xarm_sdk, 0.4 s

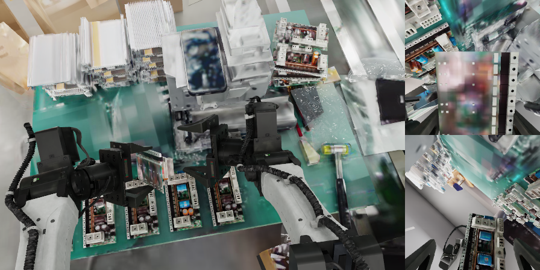R 325 -23 144, 36 85 -38, -74 2 -67, 93. L 290 62 160, 30 -73 -62, 86 -8 51, 77. Camera 62 -15 802, 40 -7 -91, -16 -99 0
right.set_servo_cartesian([324.7, -23.0, 144.1, -119.5, 40.0, -43.0])
right.set_gripper_position(841)
left.set_servo_cartesian([290.0, 61.6, 159.9, 140.7, 37.0, 58.4])
left.set_gripper_position(699)

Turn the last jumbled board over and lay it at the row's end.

right.set_servo_cartesian([318.3, -15.9, 145.5, -117.2, 42.7, -40.0])
right.set_gripper_position(849)
left.set_servo_cartesian([279.1, 47.2, 197.6, 125.4, 38.2, 45.3])
left.set_gripper_position(510)
